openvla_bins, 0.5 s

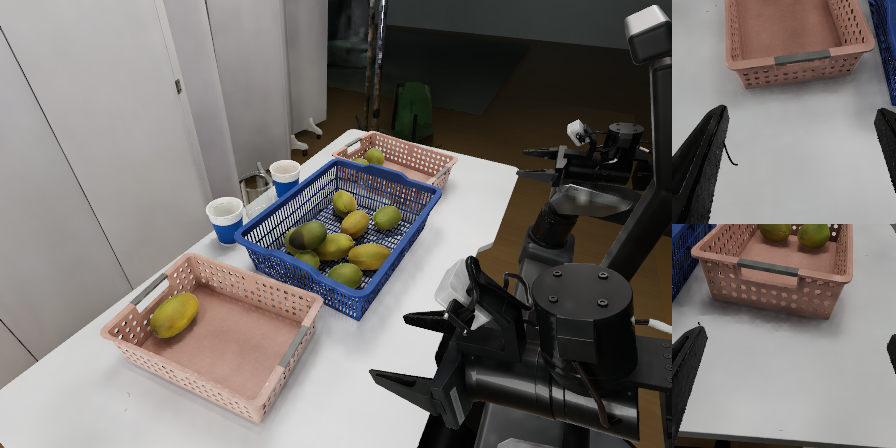R 445 -145 859, -87 -19 46, 47 -59 66, 94. L 66 130 386, -77 2 63, 54 -50 68, 81. Camera 561, 0 -79 -62

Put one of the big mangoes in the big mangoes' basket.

128 128 128 128 128 128 255 80 57 192 75 208 151 217
